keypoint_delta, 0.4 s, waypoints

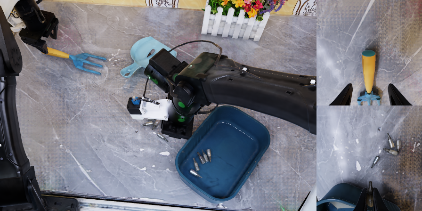R 27 633 324, -19 98 6, 16 -3 99, 9. L -349 667 645, 4 99 10, 32 -11 94, 55. Camera 726, -1 85 53, 100 1 0

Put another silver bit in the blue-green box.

R572475490491498524496498503 L500500500501500504498500495
